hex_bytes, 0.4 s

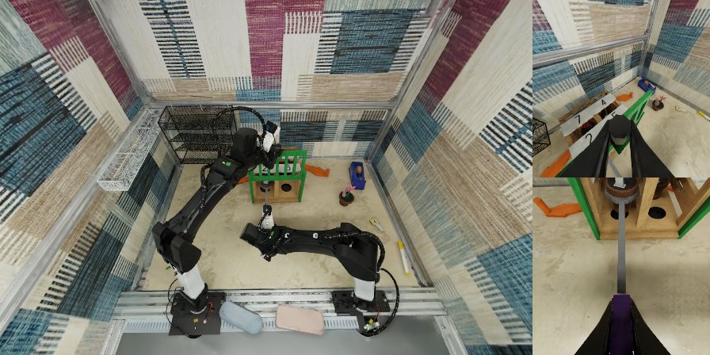R -15 809 391, -3 69 72, 100 3 1, 21. L 31 515 557, 65 35 67, 72 -1 -69, 22. Camera 897, -2 77 64, 100 2 0

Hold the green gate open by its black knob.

8007FB7FC800800800FFF800800800800800800FFF
